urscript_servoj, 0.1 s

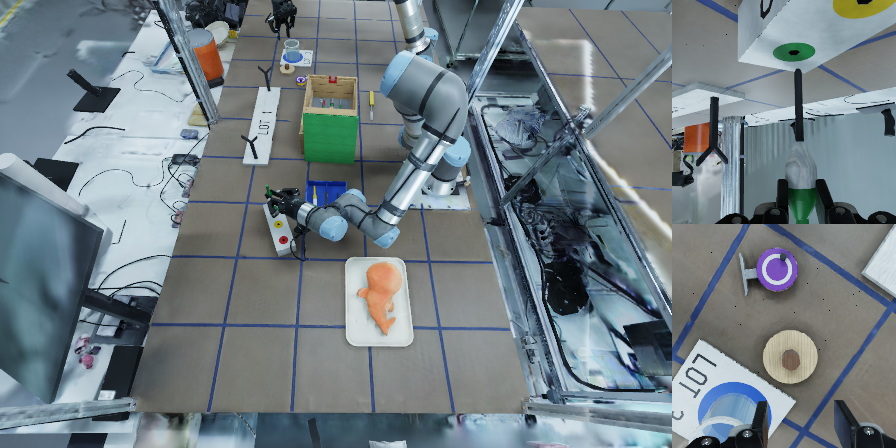R joints 78 -62 75 -106 -90 -136, 704 -390 190, 1 0 -100, 83 56 1, 46. L joints -41 -122 -112 -27 18 -97, 662 547 159, 74 -59 -31, 62 78 1, 21. Camera 455 1131 1014, -2 -48 -87, -100 -1 3
servoj([1.3569, -1.0778, 1.3153, -1.8463, -1.5716, -2.3771]) # right
rq_move(117) # right
servoj([-0.7137, -2.1256, -1.9521, -0.4787, 0.3185, -1.7015]) # left
rq_move(191) # left

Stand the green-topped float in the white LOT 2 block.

rq_move(116) # right
servoj([-0.7140, -2.1327, -1.9538, -0.4675, 0.3160, -1.7077]) # left
rq_move(255) # left
